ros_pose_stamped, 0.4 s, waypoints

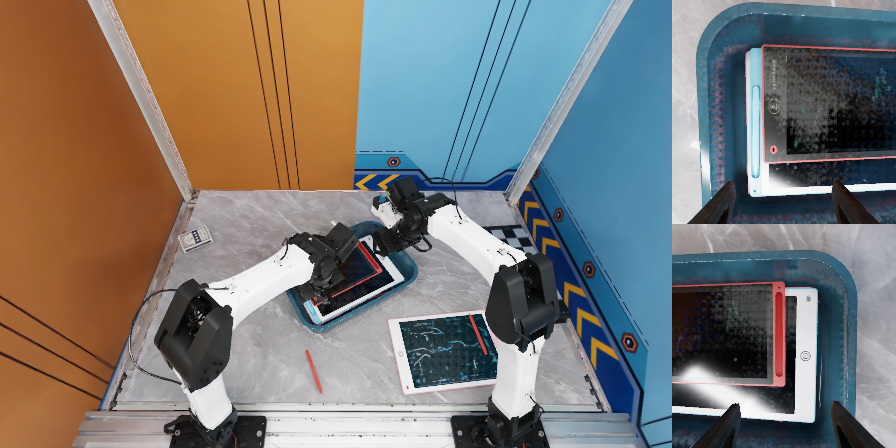R 421 -84 133, 30 26 -92, 50 -86 -8, 67. L 311 102 118, 34 8 -94, 50 -86 11, 70. Camera -126 54 875, 64 0 -77, 0 -100 0
right_pose: {position: {x: 0.4206, y: -0.0844, z: 0.1332}, orientation: {x: -0.948, y: -0.246, z: -0.180, w: 0.090}}
right_gripper: {position: 0.0665}
left_pose: {position: {x: 0.3114, y: 0.1016, z: 0.1184}, orientation: {x: 0.947, y: 0.266, z: 0.180, w: 0.008}}
left_gripper: {position: 0.0699}

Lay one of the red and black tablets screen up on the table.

right_pose: {position: {x: 0.4148, y: -0.0833, z: 0.1244}, orientation: {x: -0.952, y: -0.244, z: -0.160, w: 0.096}}
right_gripper: {position: 0.0670}
left_pose: {position: {x: 0.3115, y: 0.1018, z: 0.1184}, orientation: {x: 0.947, y: 0.266, z: 0.180, w: 0.008}}
left_gripper: {position: 0.0703}
